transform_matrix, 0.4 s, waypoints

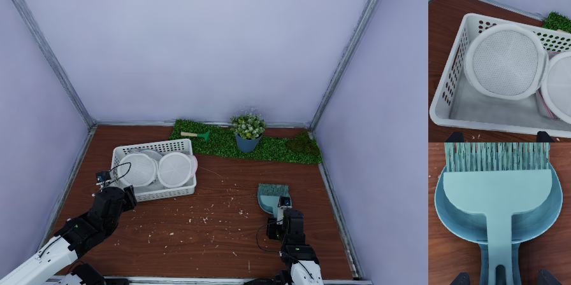R 224 -315 44, 68 -5 -73, -7 -100 0, 58. L 272 241 173, 85 11 -52, 23 -95 18, 59. Camera -107 -77 907, 63 1 -77, 2 -100 0
right matrix: 0.733 -0.065 0.677 0.224 -0.046 -0.998 -0.047 -0.315 0.679 0.003 -0.734 0.044; gripper: 0.058
left matrix: 0.478 0.233 0.847 0.272 0.277 -0.955 0.106 0.241 0.833 0.184 -0.521 0.173; gripper: 0.059

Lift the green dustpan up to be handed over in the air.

right matrix: 0.667 -0.066 0.742 0.228 -0.044 -0.998 -0.049 -0.314 0.744 0.000 -0.669 0.030
left matrix: 0.477 0.233 0.847 0.272 0.278 -0.955 0.106 0.241 0.834 0.185 -0.520 0.173
